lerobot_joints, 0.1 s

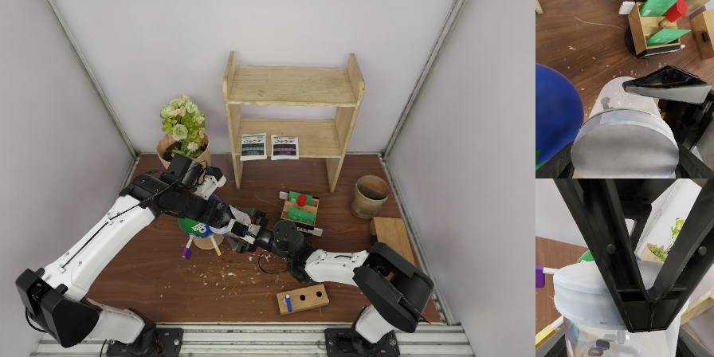R joints 49 90 37 50 -11 -28, 277 61 194, 50 86 -10, 79 -41 46, 77. L joints -29 83 85 -64 20 -9, 271 93 240, 22 -51 -83, -47 -80 37, 86. Camera -125 -42 883, 64 0 -77, 0 -100 0
{"right_j1.pos": 49.2, "right_j2.pos": 90.3, "right_j3.pos": 36.7, "right_j4.pos": 50.2, "right_j5.pos": -10.6, "right_j6.pos": -28.4, "right_grip.pos": 82, "left_j1.pos": -28.9, "left_j2.pos": 82.7, "left_j3.pos": 85.1, "left_j4.pos": -64.4, "left_j5.pos": 19.8, "left_j6.pos": -9.0, "left_grip.pos": 91}

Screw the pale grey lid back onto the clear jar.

{"right_j1.pos": 49.2, "right_j2.pos": 89.7, "right_j3.pos": 36.8, "right_j4.pos": 51.7, "right_j5.pos": -10.6, "right_j6.pos": -27.9, "right_grip.pos": 68, "left_j1.pos": -29.0, "left_j2.pos": 83.6, "left_j3.pos": 84.8, "left_j4.pos": -64.5, "left_j5.pos": 19.9, "left_j6.pos": 17.0, "left_grip.pos": 74}
